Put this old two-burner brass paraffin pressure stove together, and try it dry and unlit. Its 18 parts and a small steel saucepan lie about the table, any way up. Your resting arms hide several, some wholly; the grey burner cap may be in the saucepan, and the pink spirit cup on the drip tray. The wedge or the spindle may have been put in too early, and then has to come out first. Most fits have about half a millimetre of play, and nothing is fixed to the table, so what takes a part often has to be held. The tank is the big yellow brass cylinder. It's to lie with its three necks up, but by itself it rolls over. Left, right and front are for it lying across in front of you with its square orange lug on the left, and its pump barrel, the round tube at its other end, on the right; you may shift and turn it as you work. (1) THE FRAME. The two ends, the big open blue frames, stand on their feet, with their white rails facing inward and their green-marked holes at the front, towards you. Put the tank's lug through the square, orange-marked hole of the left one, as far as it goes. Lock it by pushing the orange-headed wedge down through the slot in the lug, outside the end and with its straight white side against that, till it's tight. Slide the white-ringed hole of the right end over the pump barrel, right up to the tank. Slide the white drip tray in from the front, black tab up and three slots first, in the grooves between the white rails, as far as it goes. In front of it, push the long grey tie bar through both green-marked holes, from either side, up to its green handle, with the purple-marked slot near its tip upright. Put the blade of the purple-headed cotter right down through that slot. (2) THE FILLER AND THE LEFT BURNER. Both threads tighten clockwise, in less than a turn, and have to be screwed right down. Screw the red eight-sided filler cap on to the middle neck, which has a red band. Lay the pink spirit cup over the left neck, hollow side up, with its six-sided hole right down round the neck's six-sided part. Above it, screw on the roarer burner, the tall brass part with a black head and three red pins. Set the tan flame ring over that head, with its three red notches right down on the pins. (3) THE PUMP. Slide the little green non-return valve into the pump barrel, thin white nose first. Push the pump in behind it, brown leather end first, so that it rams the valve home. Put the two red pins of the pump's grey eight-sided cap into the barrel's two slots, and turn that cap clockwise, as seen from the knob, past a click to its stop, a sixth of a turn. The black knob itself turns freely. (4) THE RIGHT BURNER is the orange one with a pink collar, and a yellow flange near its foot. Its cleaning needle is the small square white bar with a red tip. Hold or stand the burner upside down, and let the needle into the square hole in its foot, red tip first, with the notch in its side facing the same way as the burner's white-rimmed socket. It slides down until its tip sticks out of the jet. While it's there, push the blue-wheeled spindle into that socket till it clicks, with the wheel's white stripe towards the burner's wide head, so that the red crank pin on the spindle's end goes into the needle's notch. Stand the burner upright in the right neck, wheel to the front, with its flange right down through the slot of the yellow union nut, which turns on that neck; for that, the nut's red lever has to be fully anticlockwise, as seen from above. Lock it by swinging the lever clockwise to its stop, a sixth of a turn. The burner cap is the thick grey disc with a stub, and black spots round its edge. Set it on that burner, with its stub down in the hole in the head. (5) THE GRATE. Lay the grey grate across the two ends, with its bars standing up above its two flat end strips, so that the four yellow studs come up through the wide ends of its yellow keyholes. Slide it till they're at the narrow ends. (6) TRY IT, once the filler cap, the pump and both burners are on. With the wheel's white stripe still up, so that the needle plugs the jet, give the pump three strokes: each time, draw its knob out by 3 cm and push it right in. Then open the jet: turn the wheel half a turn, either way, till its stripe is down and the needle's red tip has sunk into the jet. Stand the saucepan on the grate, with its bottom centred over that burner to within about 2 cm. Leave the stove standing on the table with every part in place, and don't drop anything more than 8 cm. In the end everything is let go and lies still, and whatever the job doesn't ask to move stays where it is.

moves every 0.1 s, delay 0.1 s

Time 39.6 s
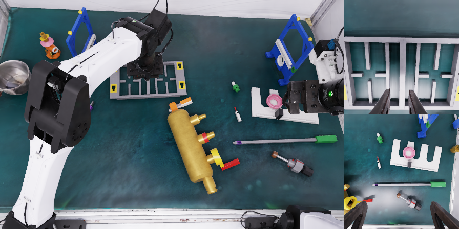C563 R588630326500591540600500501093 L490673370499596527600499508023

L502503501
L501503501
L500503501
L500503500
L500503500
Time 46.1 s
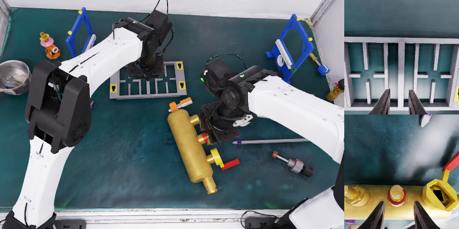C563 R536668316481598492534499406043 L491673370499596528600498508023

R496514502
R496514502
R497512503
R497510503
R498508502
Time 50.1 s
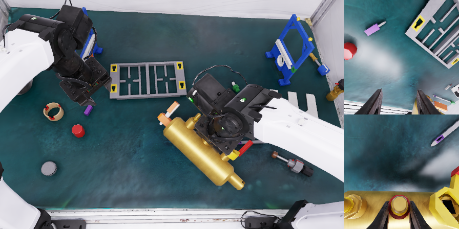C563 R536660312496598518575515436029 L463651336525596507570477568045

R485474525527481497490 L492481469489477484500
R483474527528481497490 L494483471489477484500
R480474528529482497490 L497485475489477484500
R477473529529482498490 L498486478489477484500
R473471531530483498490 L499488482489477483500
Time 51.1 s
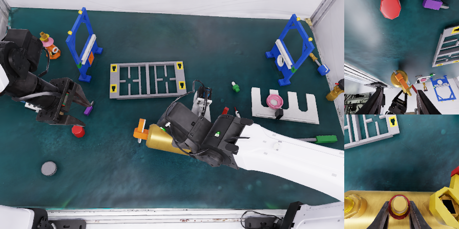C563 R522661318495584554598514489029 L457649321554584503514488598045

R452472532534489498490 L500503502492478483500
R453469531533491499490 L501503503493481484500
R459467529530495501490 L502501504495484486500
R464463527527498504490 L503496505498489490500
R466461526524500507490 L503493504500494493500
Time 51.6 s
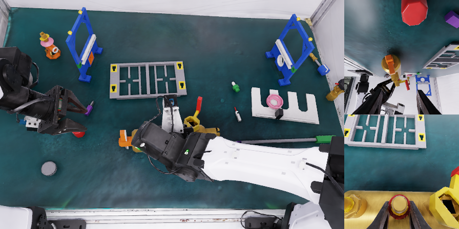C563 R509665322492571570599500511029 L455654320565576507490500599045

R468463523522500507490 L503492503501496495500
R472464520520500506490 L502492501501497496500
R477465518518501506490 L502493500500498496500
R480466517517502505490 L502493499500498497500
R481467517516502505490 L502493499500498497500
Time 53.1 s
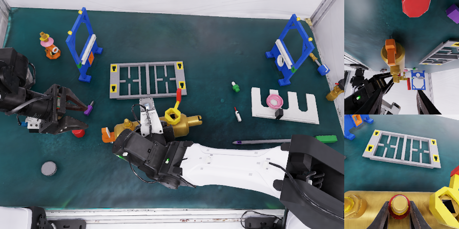C563 R497663326488557581598495518029 L456652321569572510485500599045

R495478509507504507490
R497483506505503506490
R499488504503502504490
R500493501501501503490
R500496500
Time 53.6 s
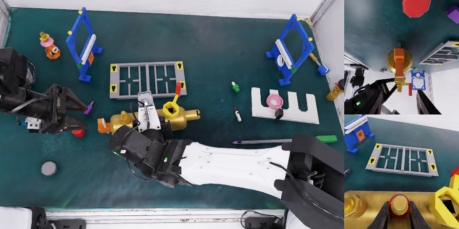C563 R495658328488550586599498515029 L456652321569572510485500599045

R500496500
R500497500
R500497500
R500497499
R500497499
R500498499
hold
R500502499
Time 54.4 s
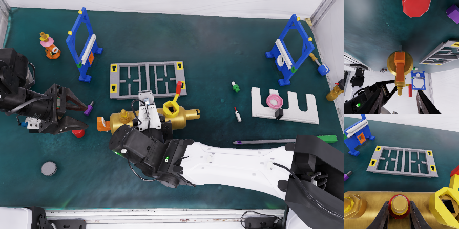C563 R495656328487549586599500515029 L456652321569572510485500599045

R500503499
R500503499
R500502499
R500502499 L503508501499501500500
R500502499 L506515501498501500500
R500503500 L511519502
R500502500 L513520504
R500502499 L514519506
R500502499 L512516508
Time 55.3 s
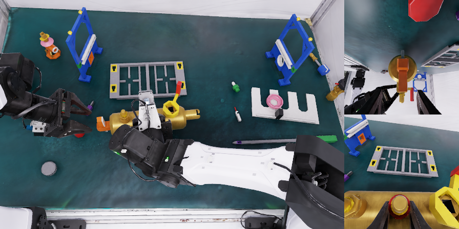C563 R495656328487550586599500515029 L458656320569572509486502599045

L510514508
L509513508
L508512506
L508512506
L507511505
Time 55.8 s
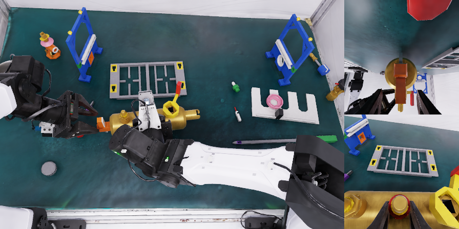C563 R495657328487550586599500515029 L461659321569571510485501599045

L507511505
L505510504499500501480
L503509504499500501480
L502508503499500501490
L502507503
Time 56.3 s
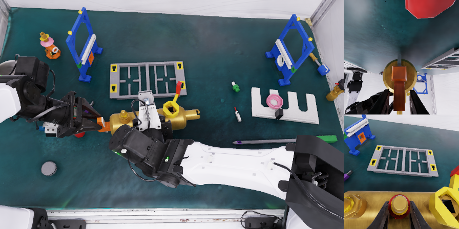C563 R495657328487550586599500515029 L463661322569571510485500599026

L502507502
L502507502
L501506502499500501495
L501504501499500500495
hold
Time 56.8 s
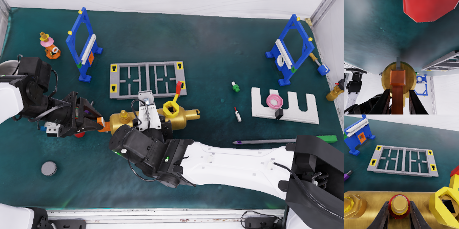C563 R495657328487550586599500515029 L463662322569572509485501599023

hold
hold
hold
L500500499500500500489
L500500500500500500489
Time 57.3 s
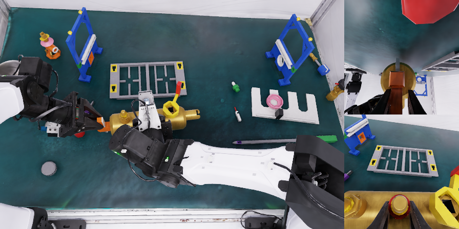C563 R495657328487550586599500515029 L463663322569572509485502599019

L500499501500500500494
hold
hold
hold
L499499501501500500486
hold
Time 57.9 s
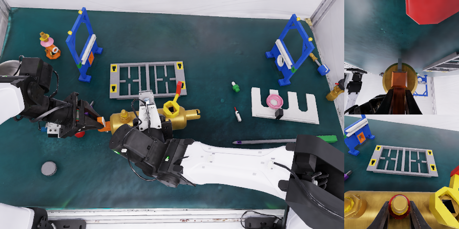C563 R495657328487550586599500515029 L464663322569572509485502599014

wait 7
L500497501
L500494501
L500491501
L500487500
L500481500
L501475500
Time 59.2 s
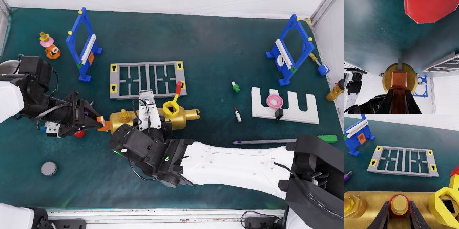C563 R495656328487550586599501515029 L463662322568573508485502599014

R501502499 L502469500
R502503499500499497490 L503465499
R504505498499499495490 L505462498500500495490
R505508497498499493490 L507460497500499494490
R506511497498499492490 L509465496500500493490
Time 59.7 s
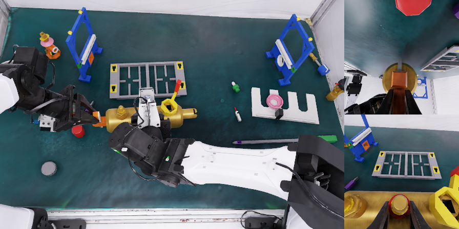C563 R493653329485547587599507514029 L461657323564577508486501599014

R507515496497499491490 L510470495500499492490
R508517496497498491490 L510474495499499491490
R508517496497498491490 L511475495500499490490
R508517497497499491490 L511475496500499490490
R508516497497499491490 L511475496500499490490
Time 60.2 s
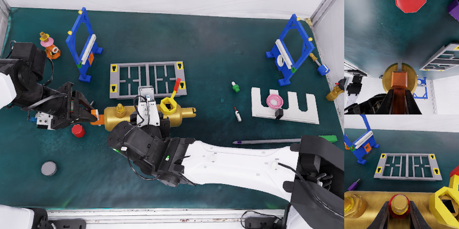C563 R493652329484546587599508514029 L461655323563578508486501599013

R508516497497499491490 L511475496500499490490
R508516498497499491490 L512476497501500490490
R509517499497499491490 L513478499502500490490
R508518498497499491490 L513481500502501489490
R508520498497499491490 L512484501502501489490
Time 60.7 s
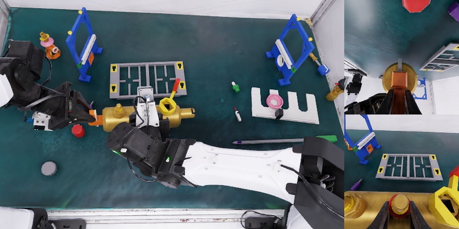C563 R492651328483546587599509515029 L460653322561579508484502599013

R508521498497499490490 L512486501501501489490
R508522498496499490490 L513487500501501489490
R508523498496499490490 L513488500501502489490
R508523498496499490490 L513488500501501490490
R508523498496499490490 L512489500501501490490
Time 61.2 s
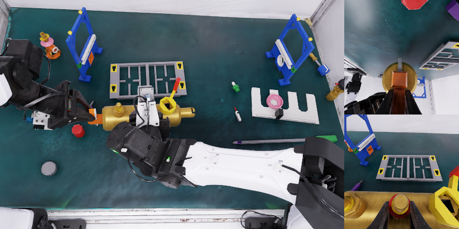C563 R492650329483545588599510514029 L460652323562578509484502599013

R508523498496499490490 L511489500501501490490
R508523497496499490490 L511489500501501490490
R508524497496499490490 L511490500501501491490
R508524497496499490490 L512490500501501491490
R508524498496499490490 L511490500501501491490
R508524498496498490490 L511490500500501491490
R508524498495498490490 L511490500500501491490
R508524498495498490490 L511491500500501491490
R508524497495498490490 L511491499500501491490
R508524497495498490490 L511491499500501491490
R508524497495498490490 L511491499500501491490
R508524497495498490490 L511491499500501491490
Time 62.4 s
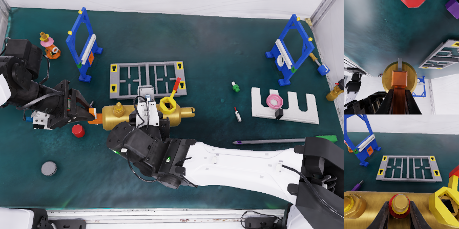C563 R493650329484545588599509514029 L460651323563577509484501599013

R506523498496498492490 L509494499500501493490
R494500501499500505490 L496515501498500504490
R480473507504501517490 L487533500495500511490
R480473507504501517490 L485537500494499513490
R481473507505501517490 L485533499496499514490
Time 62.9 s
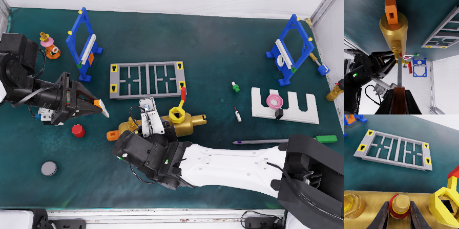C563 R500663326493555583598487517030 L467641323577563510486501599013

R482473507505502516490 L485524500498499514490
R484473507506503515490 L486517502501500513490
R486473508506503515490 L487514502501500511490
R489476508506504513490 L489511502500500509490
R492480507506503511490 L492508501500499508490
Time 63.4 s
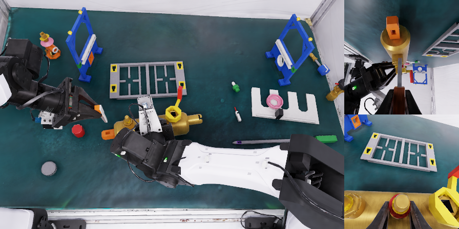C563 R497661327489555583598492518030 L465647322573568508486503599013

R494482505505503508490 L494505500500499506490
R497485504505502506490 L496502500500499503490
R499490504503502503490 L498500500
R501495502
L501498499
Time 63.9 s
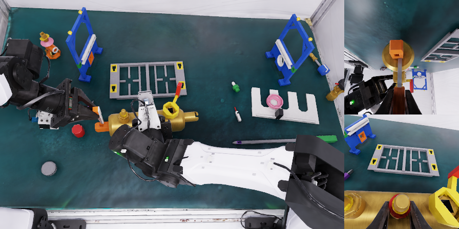C563 R495657328487550585599500515030 L463649323569572509485502599013

R501502500 L501498500
R501502500 L501498500
R501503500 L501498500
R500503499 L497490492502502507490
R500503499 L492482485505505514490
R500503499 L486479478506507521490
